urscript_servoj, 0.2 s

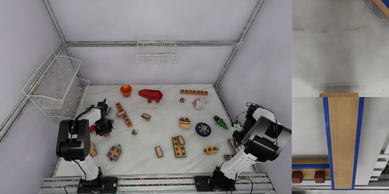R joints -39 102 72 -75 13 -37, 172 -493 80, -35 0 -94, 0 -100 0, 56. L joints 1 99 59 -50 -1 -26, 287 307 27, -1 0 -100, 44 -90 -1, 30. Camera -127 62 878, 65 -1 -76, -2 -100 0
servoj([-0.6821, 1.7823, 1.2482, -1.3074, 0.2296, -0.6501]) # right
rq_move(104) # right
servoj([0.0132, 1.7335, 1.0289, -0.8729, -0.0119, -0.4592]) # left
rq_move(173) # left

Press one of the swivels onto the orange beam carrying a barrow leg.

rq_move(105) # right
servoj([-0.0674, 1.7446, 1.1870, -1.0012, -0.0092, -0.5554]) # left
rq_move(255) # left
